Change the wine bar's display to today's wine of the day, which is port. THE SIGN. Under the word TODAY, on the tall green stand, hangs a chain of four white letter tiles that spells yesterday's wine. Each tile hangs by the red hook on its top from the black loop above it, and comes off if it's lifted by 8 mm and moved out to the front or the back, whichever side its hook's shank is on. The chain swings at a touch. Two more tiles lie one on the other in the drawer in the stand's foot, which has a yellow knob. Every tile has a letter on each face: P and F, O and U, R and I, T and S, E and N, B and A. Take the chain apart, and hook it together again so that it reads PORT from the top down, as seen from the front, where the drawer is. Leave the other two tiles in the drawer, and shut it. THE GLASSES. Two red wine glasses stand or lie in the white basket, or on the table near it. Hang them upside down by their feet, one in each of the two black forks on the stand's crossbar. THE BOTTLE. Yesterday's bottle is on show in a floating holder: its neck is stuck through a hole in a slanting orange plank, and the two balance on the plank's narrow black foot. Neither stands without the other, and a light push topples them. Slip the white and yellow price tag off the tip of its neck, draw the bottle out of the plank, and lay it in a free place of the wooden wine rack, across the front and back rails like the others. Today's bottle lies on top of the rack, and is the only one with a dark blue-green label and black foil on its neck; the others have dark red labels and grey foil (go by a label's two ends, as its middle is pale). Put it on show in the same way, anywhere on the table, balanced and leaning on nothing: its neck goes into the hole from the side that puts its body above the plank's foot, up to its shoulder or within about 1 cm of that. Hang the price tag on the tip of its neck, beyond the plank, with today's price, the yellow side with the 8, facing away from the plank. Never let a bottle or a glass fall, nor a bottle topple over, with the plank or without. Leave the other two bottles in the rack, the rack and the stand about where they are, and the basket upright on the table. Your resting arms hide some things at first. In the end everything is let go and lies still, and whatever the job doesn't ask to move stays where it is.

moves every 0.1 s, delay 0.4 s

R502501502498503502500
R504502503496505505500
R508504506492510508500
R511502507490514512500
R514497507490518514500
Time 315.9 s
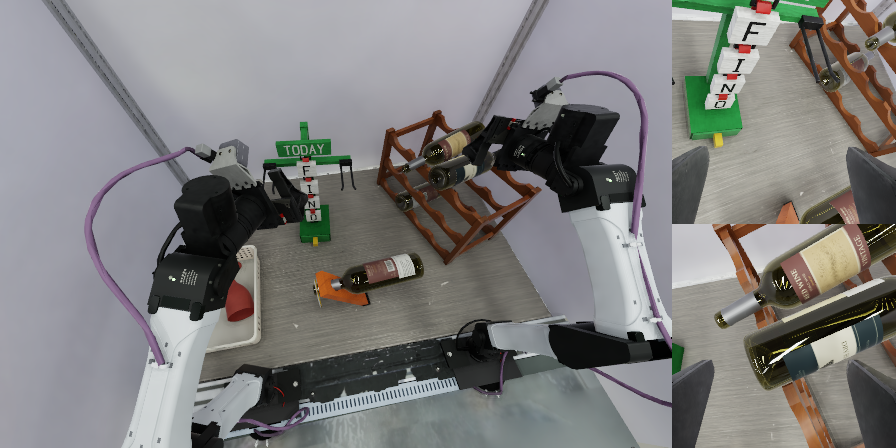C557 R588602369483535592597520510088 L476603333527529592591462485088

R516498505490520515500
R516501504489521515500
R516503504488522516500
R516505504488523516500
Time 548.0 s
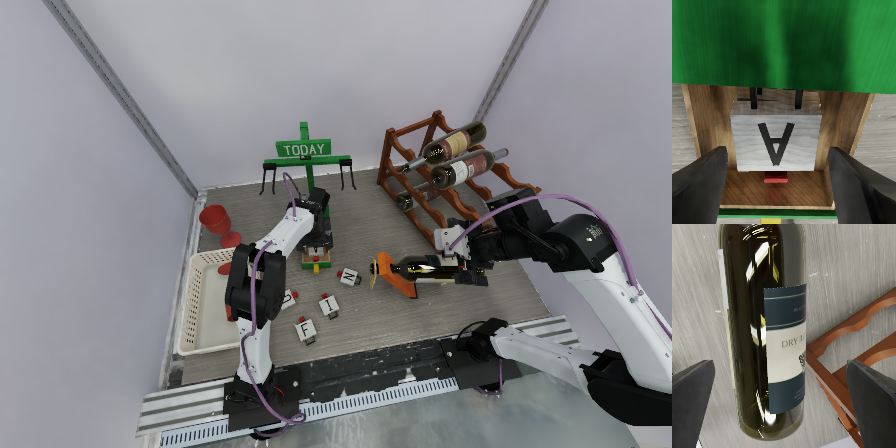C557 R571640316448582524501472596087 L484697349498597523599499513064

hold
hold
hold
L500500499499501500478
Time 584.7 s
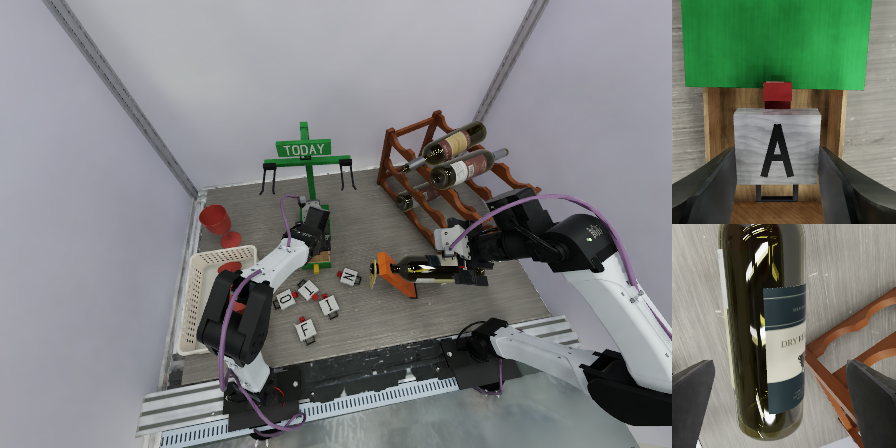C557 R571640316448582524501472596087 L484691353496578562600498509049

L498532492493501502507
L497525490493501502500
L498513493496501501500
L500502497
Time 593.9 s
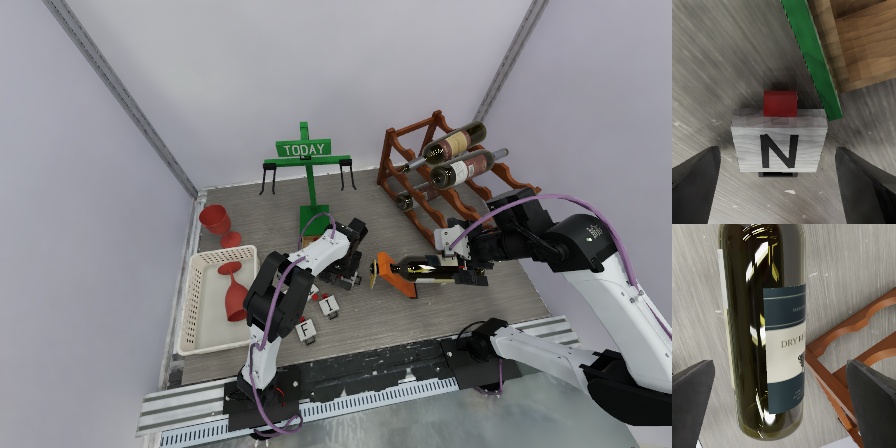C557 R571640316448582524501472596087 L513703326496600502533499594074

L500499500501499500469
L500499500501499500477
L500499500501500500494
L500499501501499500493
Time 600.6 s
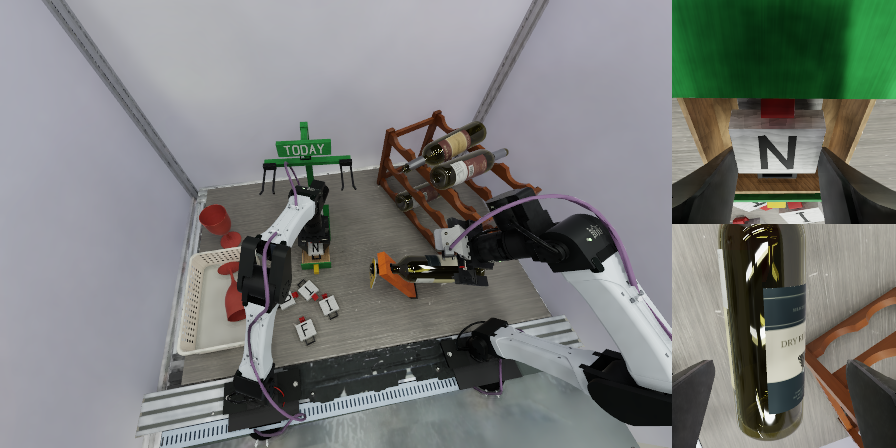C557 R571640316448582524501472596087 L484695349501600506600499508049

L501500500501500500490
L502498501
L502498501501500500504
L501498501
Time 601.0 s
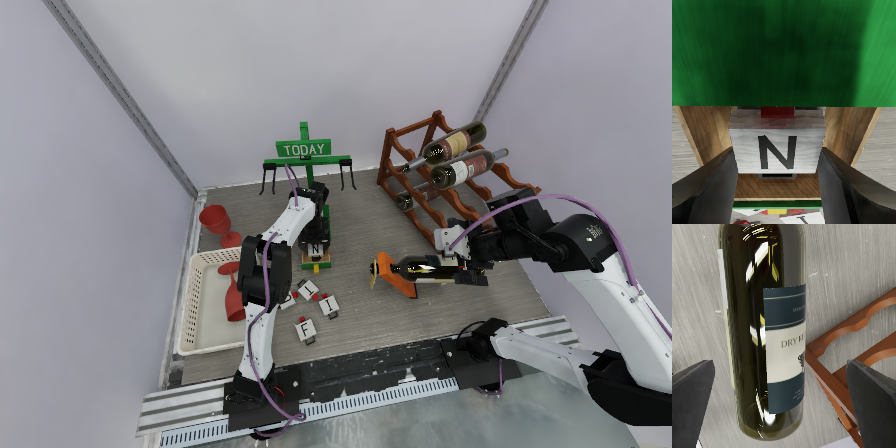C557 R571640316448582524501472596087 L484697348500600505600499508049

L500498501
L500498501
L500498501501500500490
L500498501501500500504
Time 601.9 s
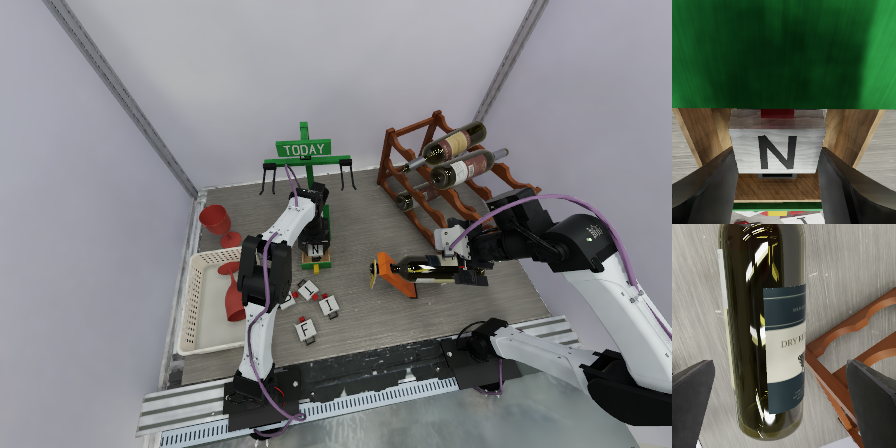C557 R571640316448582524501472596087 L484697348500600505600499508049

L500498501
L500498501
L500498501
L500498501
L500498501
L500498501500499500514
L500498501500499500510
L500498501500500500508
L500498499
L499498498
L499498499
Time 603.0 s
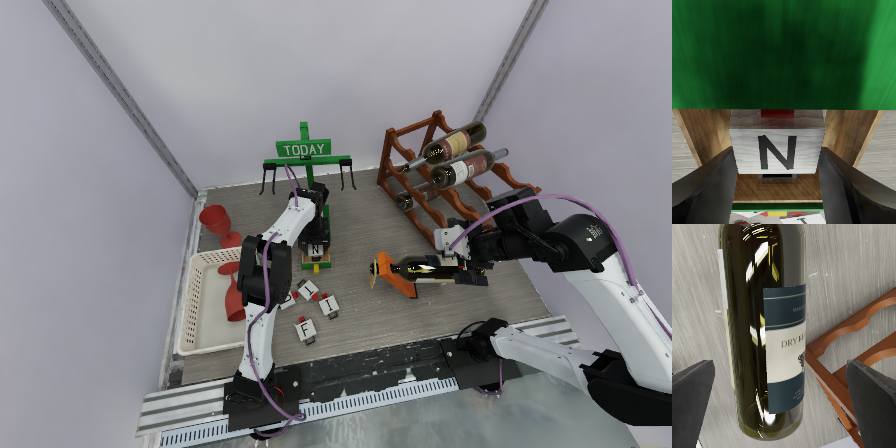C557 R571640316448582524501472596087 L484697348501600506600499508060

L499498499
L500486498
L500475497
L500463498
L499458497
L502465492503500500473
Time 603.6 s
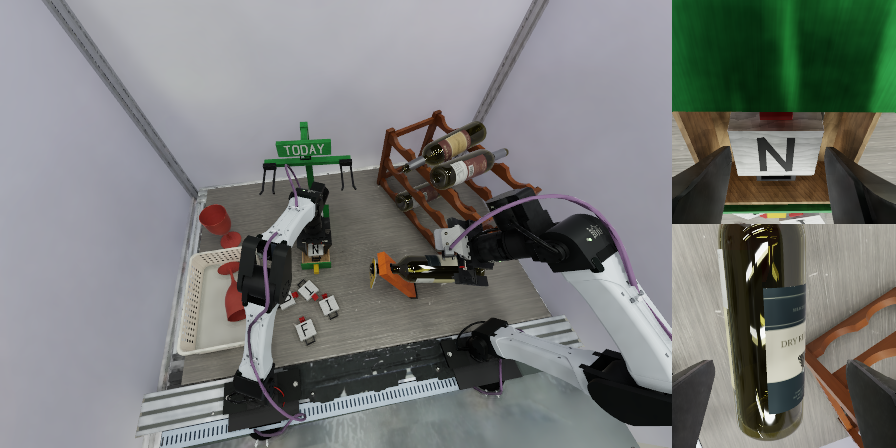C557 R571640316448582524501472596087 L484697348500600506600499508059

L506475487506501499473
L505489482510502498480
L505499484513502496500
L505509491518502495500
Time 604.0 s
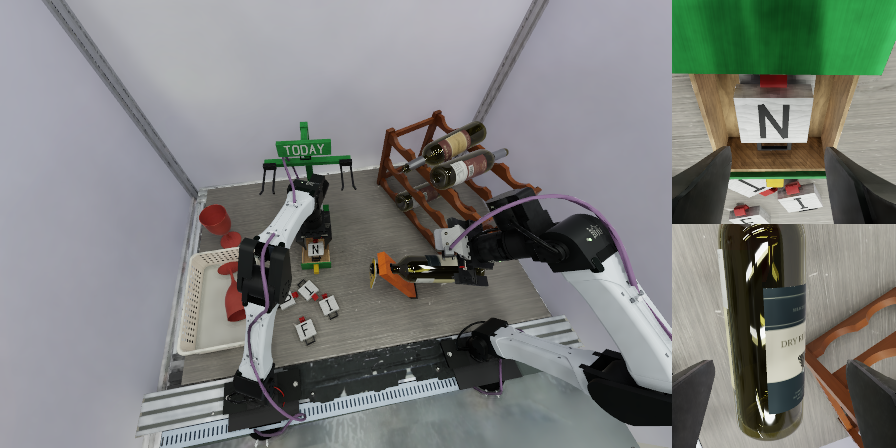C557 R571640316448582524501472596087 L484687350501600508600498508052

L506513499523502494500
L515514505528503495500
L524511509531504496500
L530506518534504498500
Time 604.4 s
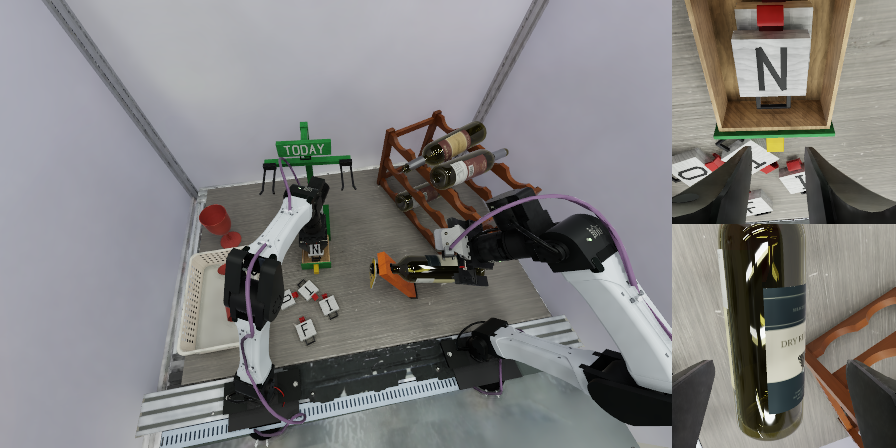C557 R571640316448582524501472596087 L484684341503599515600496505032

L531503523535503499500
L522499526536501500500
L514496526535499501500
L509493524534497502500
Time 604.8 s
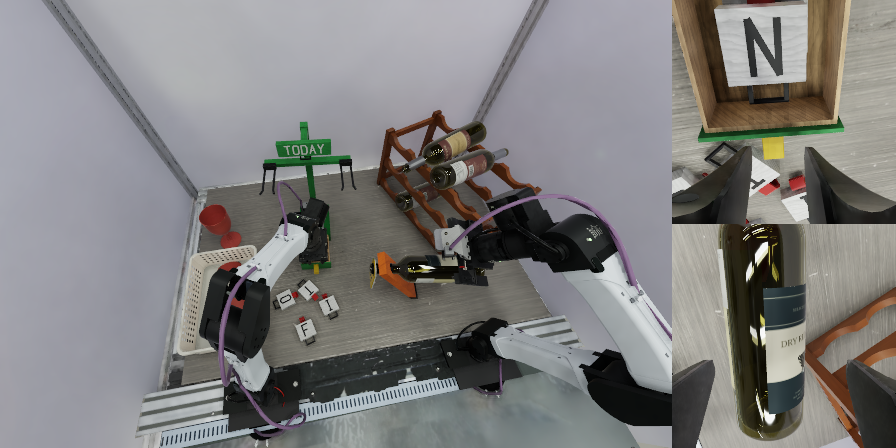C557 R571640316448582524501472596087 L488689336506594534600494499032

L508493523533497502500
L507490515529497502500
L505487508526497501500
L499486493522496501500
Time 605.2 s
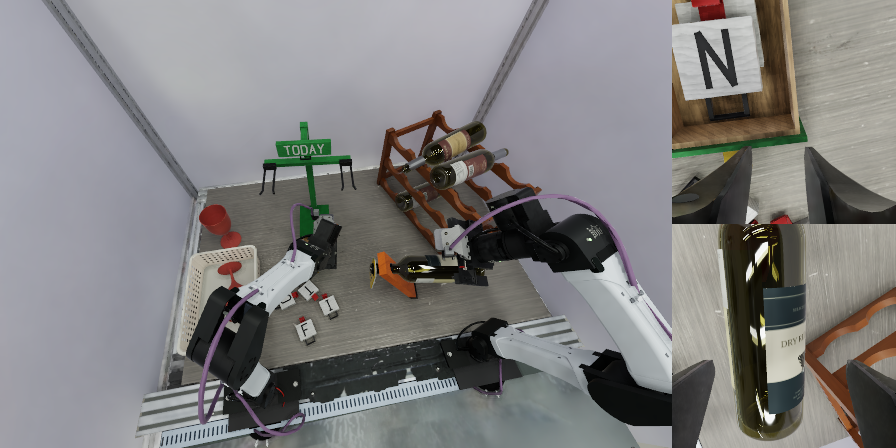C557 R571640316448582524501472596087 L493690337504581559600499495032

L494486481519495500500
L493488484514496500500
L486495483511494500500
L480501482510493499500
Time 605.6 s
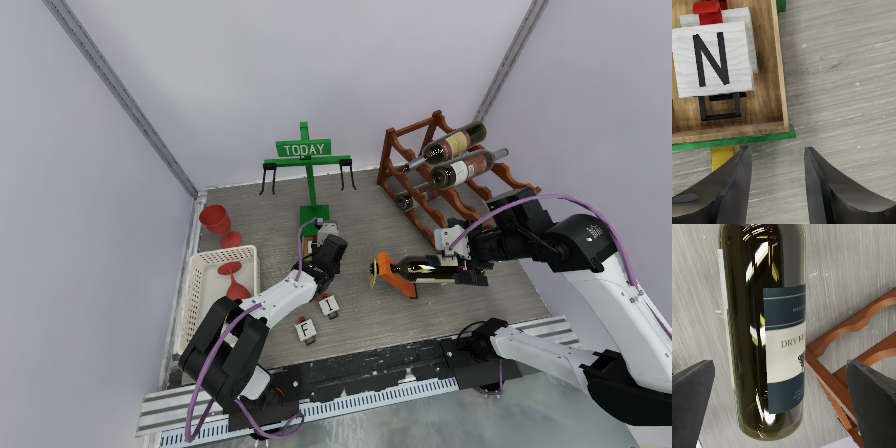C557 R571640316448582524501472596087 L494690337501567574600503496032

L481507483507493500500
L479511485507493499500
L483511493508493498500
L485511495507493498500
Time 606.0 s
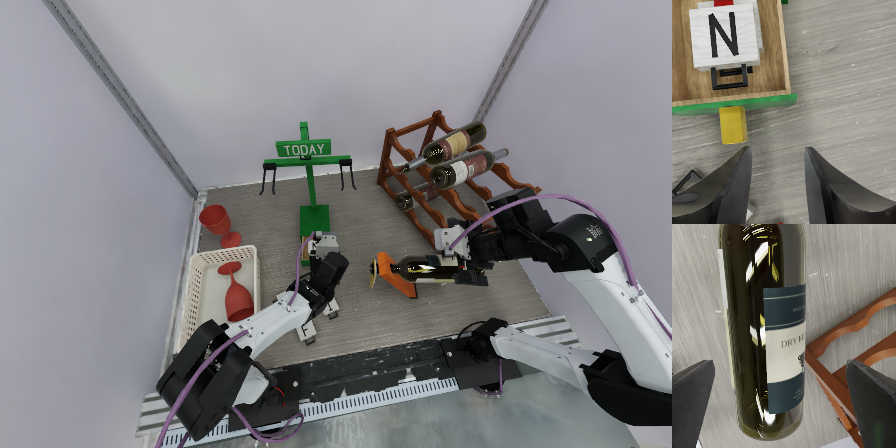C557 R571640316448582524501472596087 L491688329499559580600504498032

L492514498507494497500
L502512504509495494500
L504509505508496494500
L502511509506496496500
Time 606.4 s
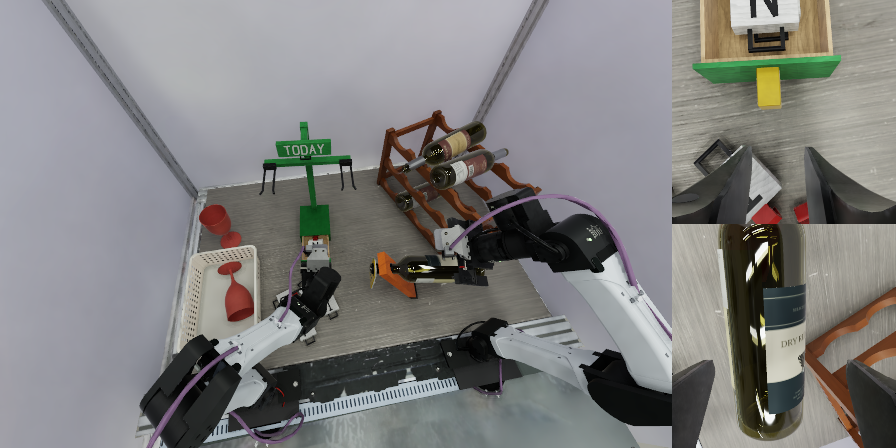C557 R571640316448582524501472596087 L485693323494558582600506503032

L500506514504497497500
L499505517504497498500
L499505515503498499500
L499502516503498499500
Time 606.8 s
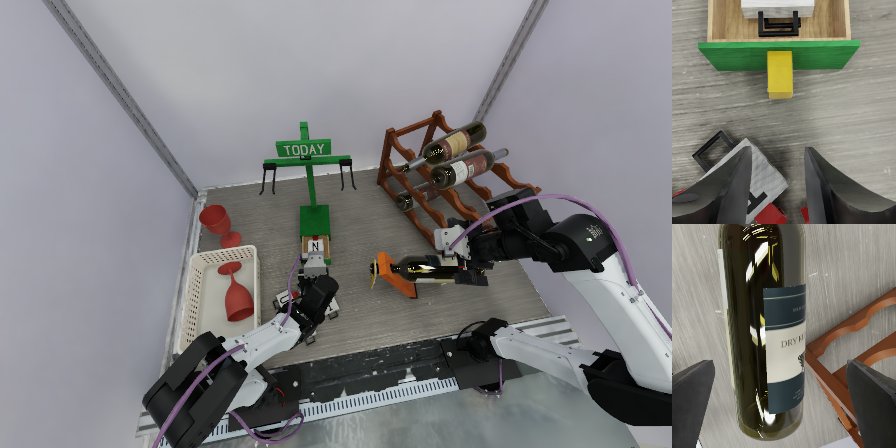C557 R571640316448582524501472596087 L486695323494554584600502505032

L501500517503499499500
L502499518
L503498519
L503498516
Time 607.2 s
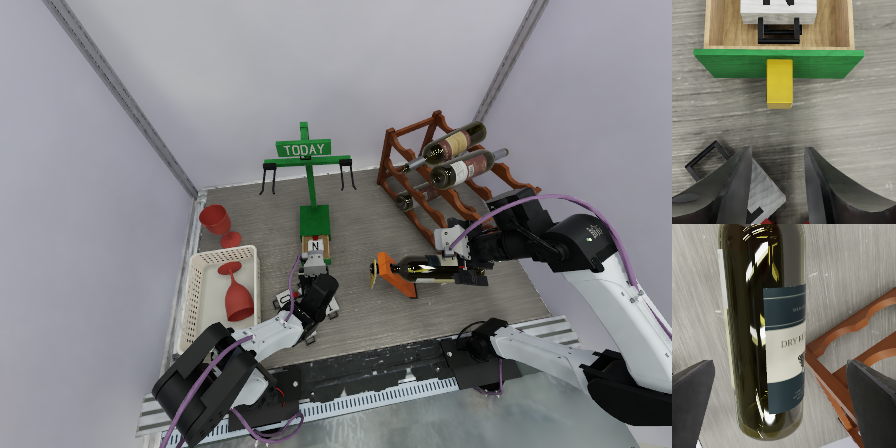C557 R571640316448582524501472596087 L485697325493553585600501508032

L503498513
L503499511
L504499510
L504499510
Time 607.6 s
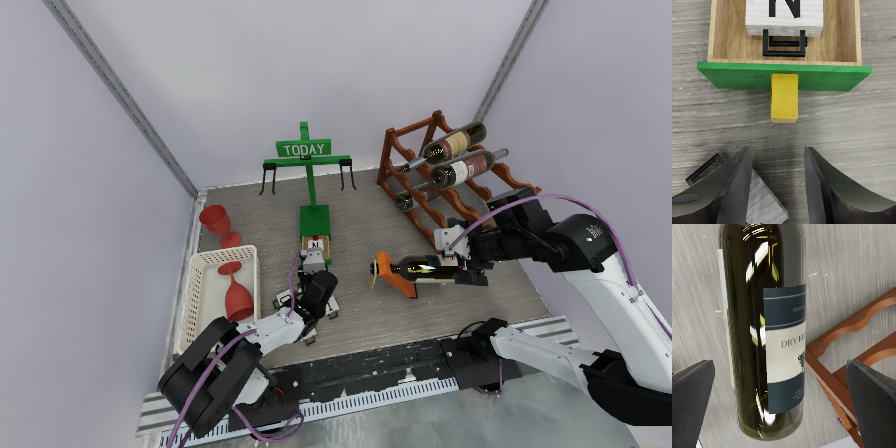C557 R571640316448582524501472596087 L485697328492552585600501509032

L503499508
L502498505
L501498503
hold
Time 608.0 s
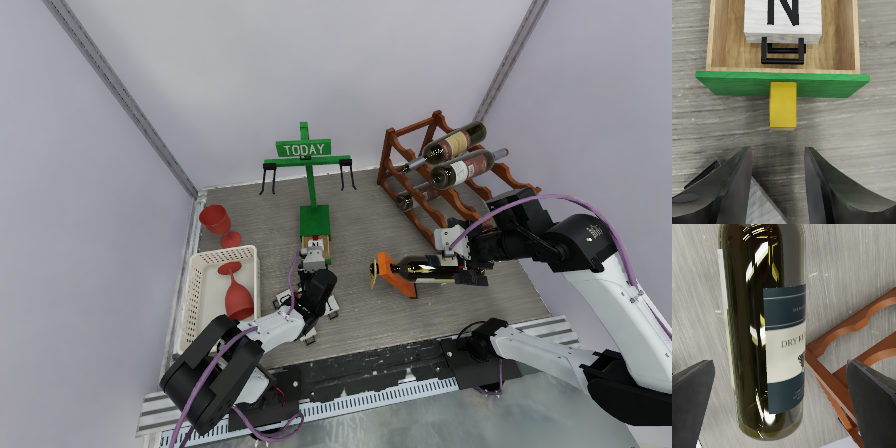C557 R571640316448582524501472596087 L485697329492552585600501508032

hold
hold
hold
L499501502
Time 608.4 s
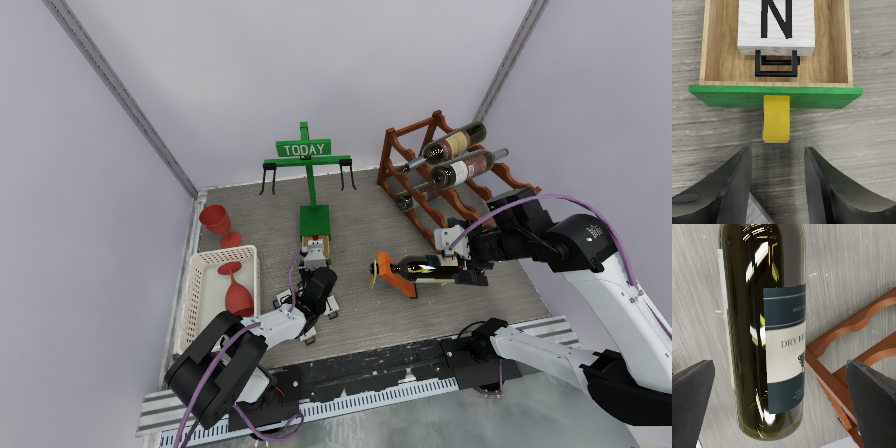C557 R571640316448582524501472596087 L486696330493550586600500508032

L499501505
L499501506
L499500507
L500499508
L500499508
L500500508
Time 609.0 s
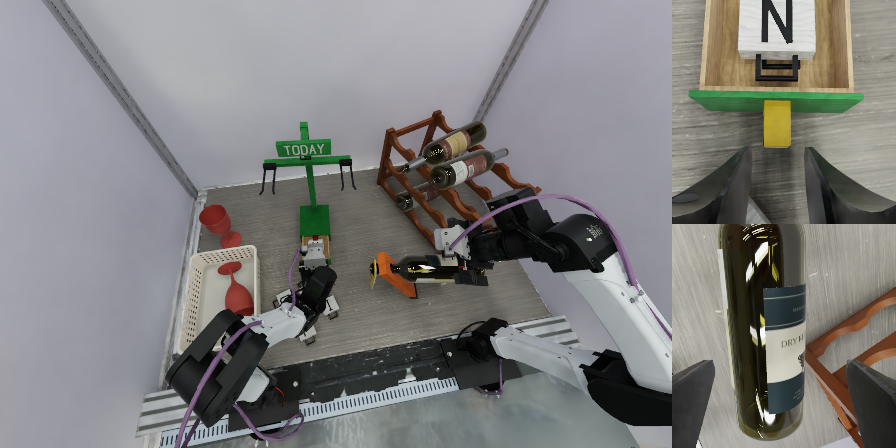C557 R571640316448582524501472596087 L485696332493551586600500508032

L501500508
L501500508
L501499508
L500499509
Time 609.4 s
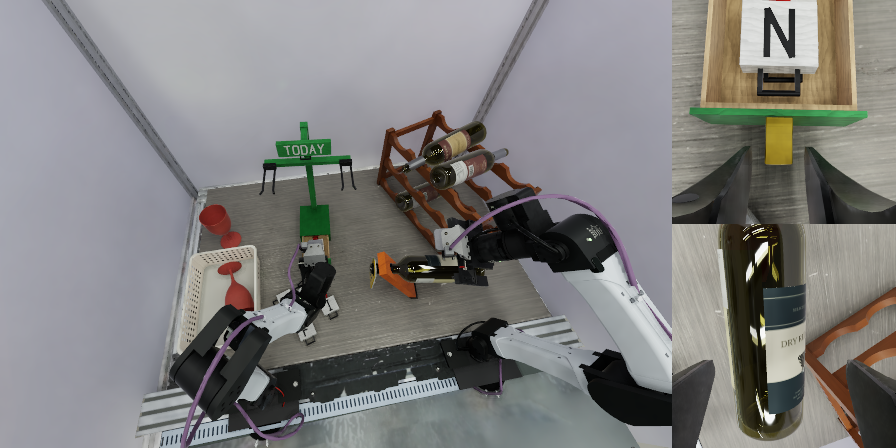C557 R571640316448582524501472596087 L485696334493551586600500509032

L500499508
L500500508
L501500508
L500499508
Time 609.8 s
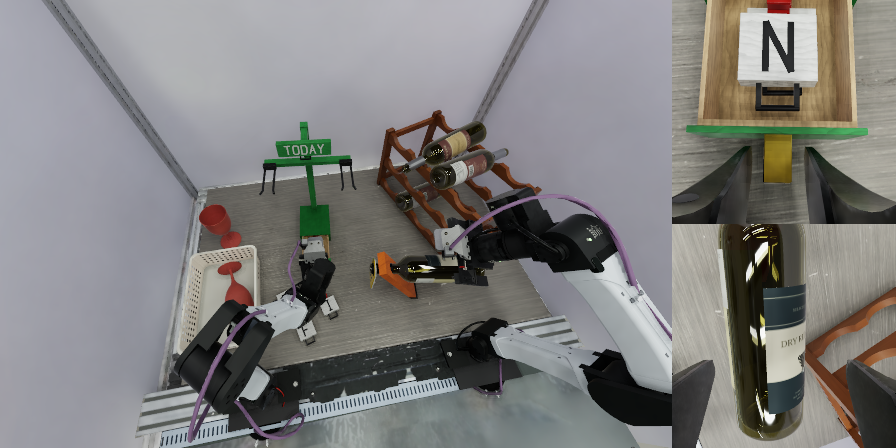C557 R571640316448582524501472596087 L485696337493551586600500508032

L500498510
L500497510
L500497510
L500497510
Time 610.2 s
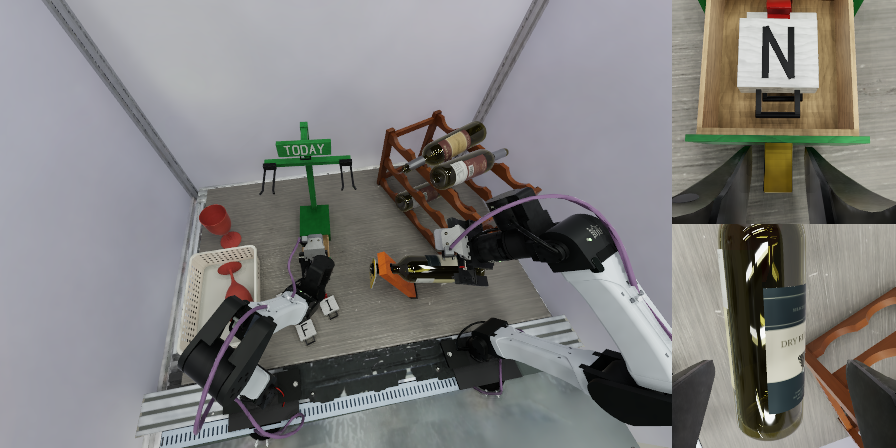C557 R571640316448582524501472596087 L484697339493552585600501508032

L500497511
L500497510
L500497511
L500497510
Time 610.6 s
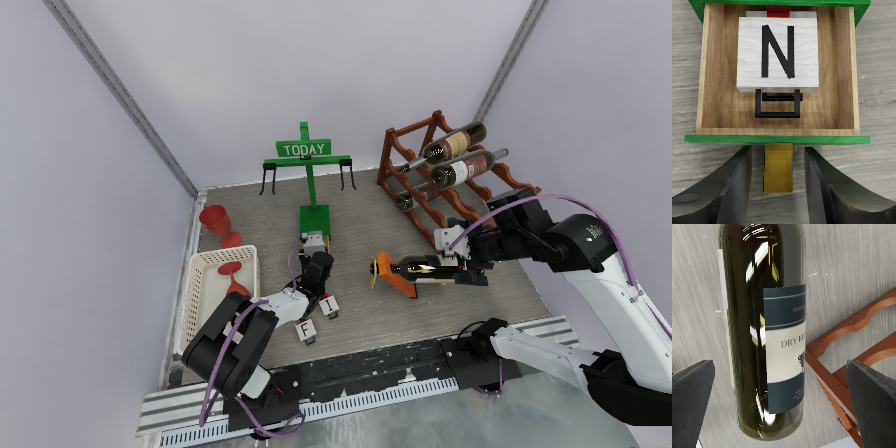C557 R571640316448582524501472596087 L484697341493552585600501508032

L500497510
L500497510
L500497510
L500497510
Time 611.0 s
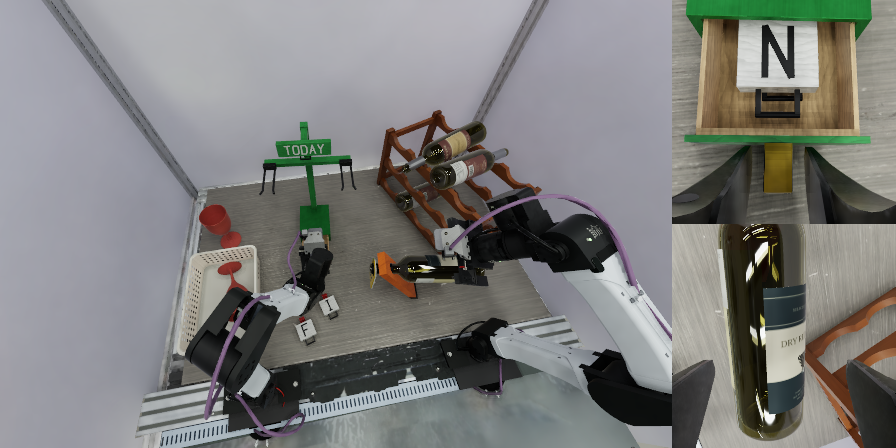C557 R571640316448582524501472596087 L484697344493552585600501508032

L500497511
L500497511
L500497510
L500497510
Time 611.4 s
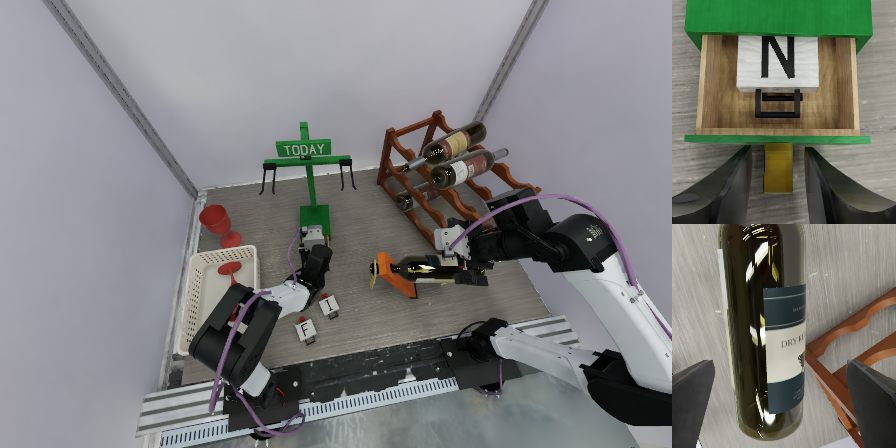C557 R571640316448582524501472596087 L484697346493552585600501508032

L500497510
L500497510
L500497511
L500497511
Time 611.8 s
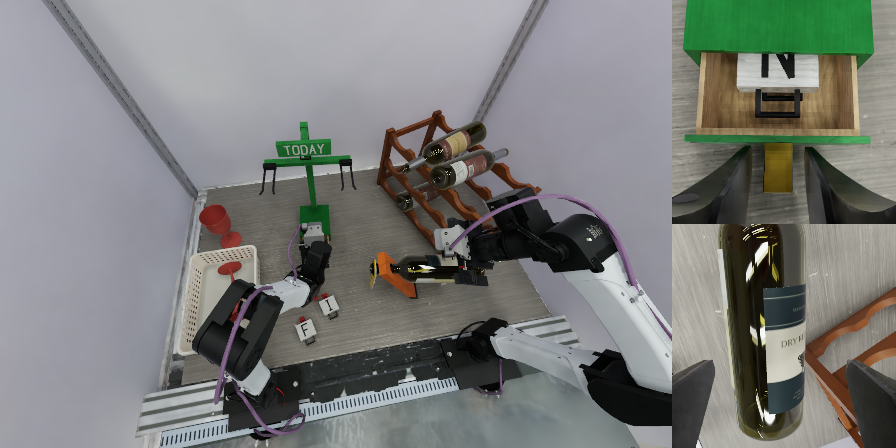C557 R571640316448582524501472596087 L484697349493552585600500508032

L500497510
L500497510
L500497510
L500497510
